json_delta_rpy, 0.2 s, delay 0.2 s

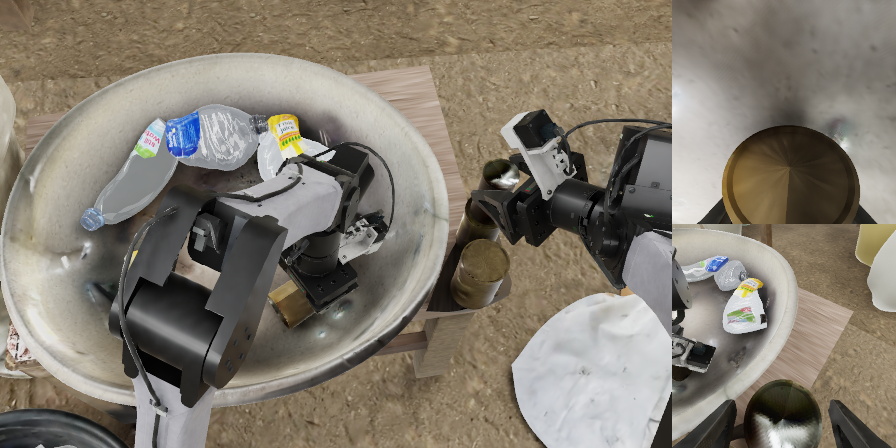R 407 -162 194, 62 60 -51, 70 -72 2, 70. L 321 75 39, -8 9 -99, -79 -61 1, 58. Camera -2 20 863, 46 3 -89, 2 -100 -2

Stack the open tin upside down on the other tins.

{"right": {"position": {"x": 0.1, "y": -1.0, "z": -0.4}, "rotation": {"roll": -0.2, "pitch": -0.1, "yaw": -0.1}, "grip": 0.77}, "left": {"grip": 0.62}}
